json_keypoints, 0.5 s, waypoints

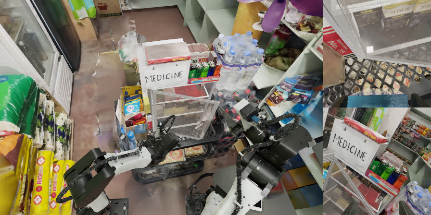R 223 -227 463, 88 48 1, 42 -78 46, 50. L 294 -24 81, 72 -7 -69, -10 -99 -1, 73. Camera -84 -4 901, 57 -3 -82, -4 -100 1
{"right": {"points": [117.9, -285.1, 461.1, 208.0, -199.6, 446.6, 237.9, -254.6, 479.0]}, "left": {"points": [208.2, -16.1, 164.1, 289.6, -70.5, 80.5, 298.9, 22.1, 81.2]}}

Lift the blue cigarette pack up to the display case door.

{"right": {"points": [117.5, -284.5, 461.0, 208.4, -199.9, 446.8, 237.5, -254.3, 478.9]}, "left": {"points": [207.8, -15.5, 163.7, 289.8, -65.6, 80.4, 298.4, 18.2, 81.0]}}
